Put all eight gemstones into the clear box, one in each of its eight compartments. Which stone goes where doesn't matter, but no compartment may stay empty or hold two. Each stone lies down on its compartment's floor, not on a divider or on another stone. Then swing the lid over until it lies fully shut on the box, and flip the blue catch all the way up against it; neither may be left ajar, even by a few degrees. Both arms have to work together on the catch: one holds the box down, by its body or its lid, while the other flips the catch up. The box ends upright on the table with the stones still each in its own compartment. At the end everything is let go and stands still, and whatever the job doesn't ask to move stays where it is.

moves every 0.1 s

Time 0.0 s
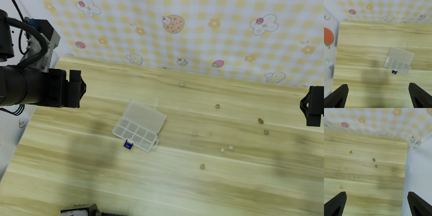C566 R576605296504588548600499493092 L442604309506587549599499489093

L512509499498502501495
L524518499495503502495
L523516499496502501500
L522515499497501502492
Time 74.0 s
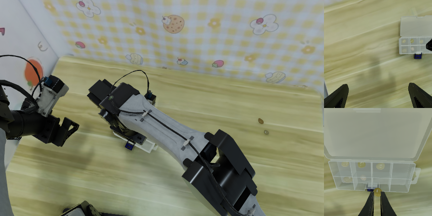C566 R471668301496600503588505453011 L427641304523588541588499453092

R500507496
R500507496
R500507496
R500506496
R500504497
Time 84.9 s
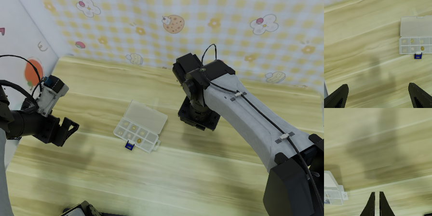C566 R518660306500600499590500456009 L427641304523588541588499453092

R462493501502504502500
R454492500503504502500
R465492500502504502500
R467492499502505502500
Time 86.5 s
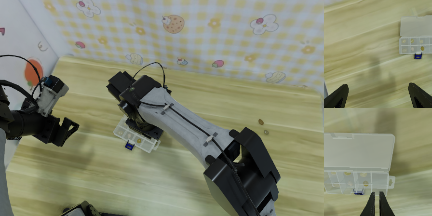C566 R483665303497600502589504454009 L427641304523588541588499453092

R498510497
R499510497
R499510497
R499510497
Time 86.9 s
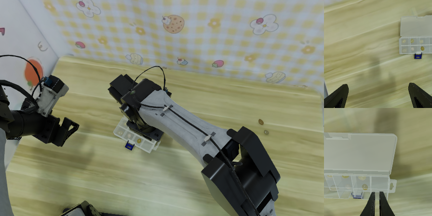C566 R483668303497600503589504454009 L427641304523588541588499453092

R499509498
R499507498
R498504498
R498502498
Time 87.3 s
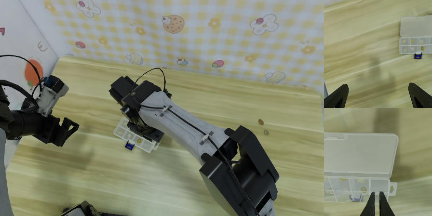C566 R483670303497600502589504454009 L427641304523588541588499453092

R498501498
R498502498
R498502498
R498501498
R499501498
hold
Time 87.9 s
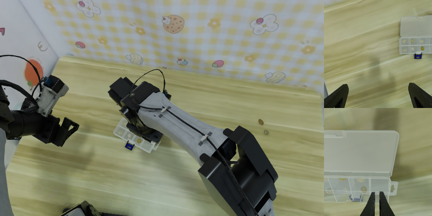C566 R482670302497600502588503453009 L427641304523588541588499453092

hold
hold
hold
R500486500
R500473500
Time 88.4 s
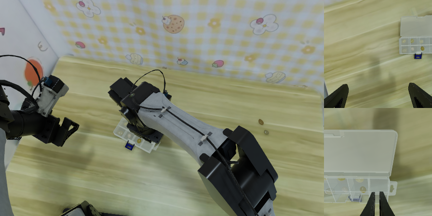C566 R483670301499600501588501453009 L427641304523588541588499453092

R506462503501498500500
R508455510503496503500
R522463512504492504506
R532469515505489505506
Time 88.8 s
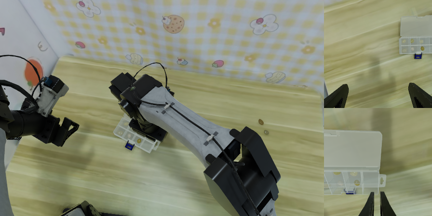C566 R488664301501600498590498456012 L427641304523588541588499453092

R542473513504488504500
R543479511504486504500
R543483509503485503500
R542483508503484503500
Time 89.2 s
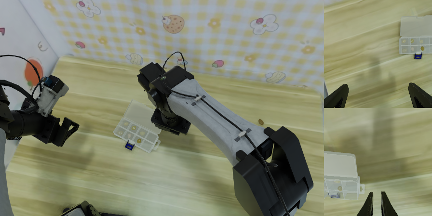C566 R502663304501600498593498464014 L427641304523588541588499453092

R542483509503484503506
R542483509504483503506
R542483509504483503500
R542484508504483503500
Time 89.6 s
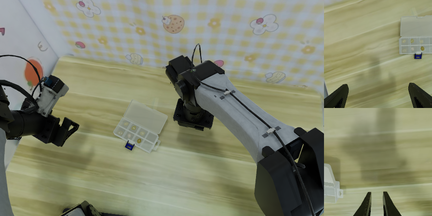C566 R517662307501600497597498475019 L427641304523588541588499453092

R543484508504483503500
R543485508504483503500
R543485508504483503505
R542485508504482503505
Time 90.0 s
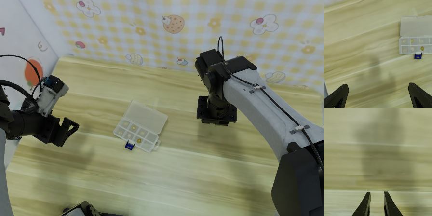C566 R532662309501600496599499487023 L427641304523588541588499453092

R542485507504482503500
R542485507504482502500
R542485507504482502500
R542486506504483502500
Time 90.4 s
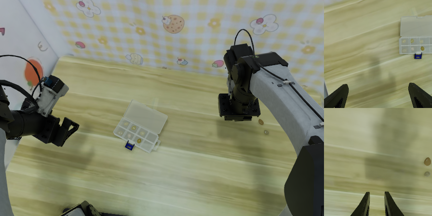C566 R546662312500600496600500499024 L427641304523588541588499453092

R543486505504483502506
R543486505504483501506
R543486506504482501500
R543488507504482501500
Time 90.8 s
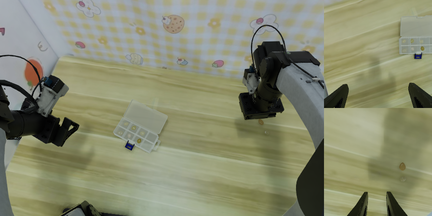C566 R560662313499600496599501511029 L427641304523588541588499453092

R544491508504481500500
R538492510504482500500
R529502511504486500500
R521513511503490500500
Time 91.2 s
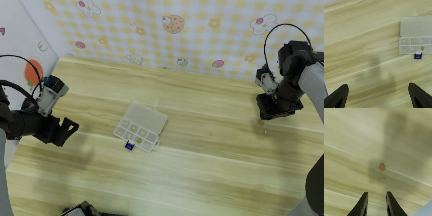C566 R571663314499600498597501524029 L427641304523588541588499453092

R512521508502493500500
R507525501500495500500
R504521497499497501500
R503517497
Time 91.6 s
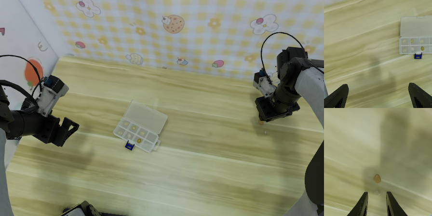C566 R573671316500600499596501528029 L427641304523588541588499453092

R504514498
R504513498
R503511498
R503508498
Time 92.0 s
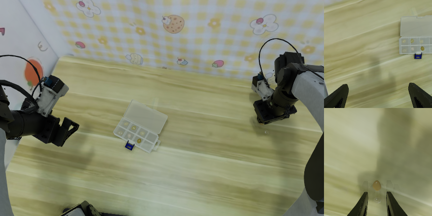C566 R573675316500600499596501528029 L427641304523588541588499453092

R502507499
R501507500500498500500
R500508500
R500507499
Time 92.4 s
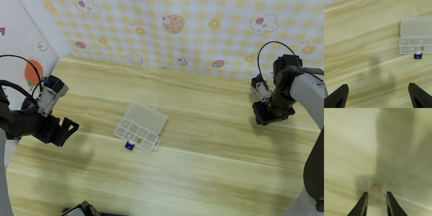C566 R573678316500600499596501528029 L427641304523588541588499453092

R501504499
hold
hold
hold
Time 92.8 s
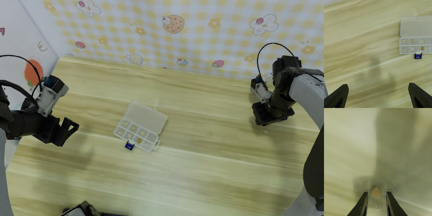C566 R573678315500600499596501528029 L427641304523588541588499453092

R501500500500498501477
R501500500500499501477
R500500500500499501491
hold
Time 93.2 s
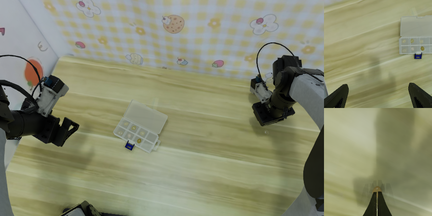C566 R573678316500600499595500530004 L427641304523588541588499453092

hold
hold
hold
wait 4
R499501500500500500524
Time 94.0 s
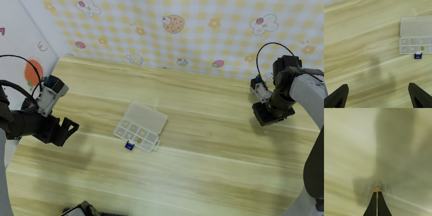C566 R573678316500600499595500530009 L427641304523588541588499453092

R499501500500500500524
R499501499500500500512
hold
hold
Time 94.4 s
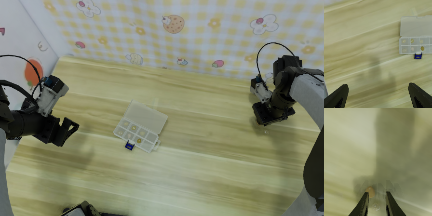C566 R573678316500600499595500530027 L427641304523588541588499453092

hold
R500503499
R500506499
R500506499
R500506499
R500506499
R500506499
R500506498
R500506499
R499506498
R499506499
R500506499
R500506498
R500506498
R500506498
R500506499
R500498499
R500491499
R496488498
R493484499
R493488499
R494492502
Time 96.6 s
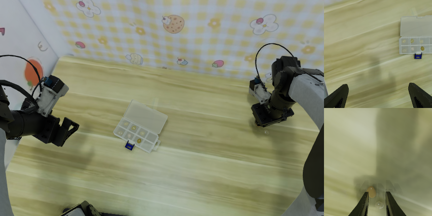C566 R572678314499600497595502530027 L427641304523588541588499453092

R496492503
R499494503503501499500
R500495506503501499500
R500497505503501498500
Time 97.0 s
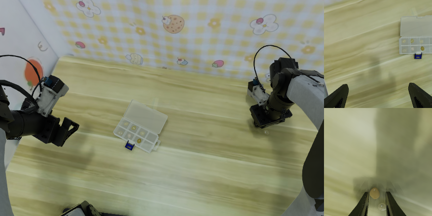C566 R571679314498600497595503530027 L427641304523588541588499453092

R501499505503501498500
R500502504
R500500503
R500500503
R500500503
R500500503
R500500503
R500500503
R500500502
R500500502
R500500502
R500500502
R500500502
R500500503
R500500502
R500500502
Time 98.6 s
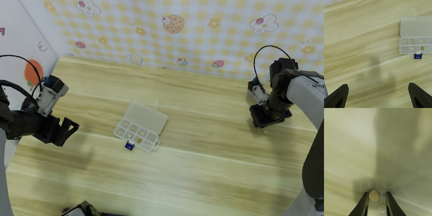C566 R571680314498600498595502530027 L427641304523588541588499453092

R500500503501501498479
R500500502501501498479
R499500501501501500492
R498500500500500500494
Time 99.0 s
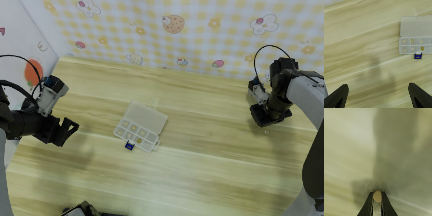C566 R572680315500600499595501530013 L427641304523588541588499453092

R498500500500500500494
R498500500500500500494
R498484500
R498467500
R498446503
R500425516508500498490
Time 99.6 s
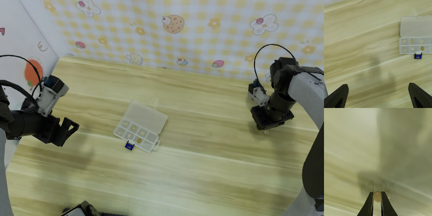C566 R571675310497599488595506529013 L427641304523588541588499453092

R487431520512504497490
R473444517513508497490
R464459510510511497490
R462469506508514498490
